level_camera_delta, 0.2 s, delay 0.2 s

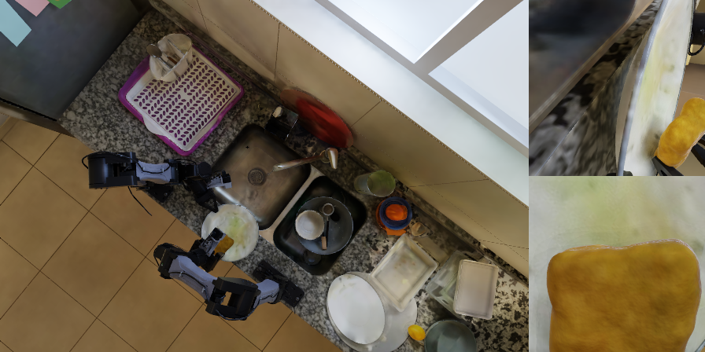R -170 1277 -179, 47 87 11, 74 -32 -59, 49. L -181 1291 -30, 49 45 -75, 27 -90 -36, 3. Camera 1473, 0 100 7, 100 0 0

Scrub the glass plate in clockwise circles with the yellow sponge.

R470518519502502508461 L487525511507493512497
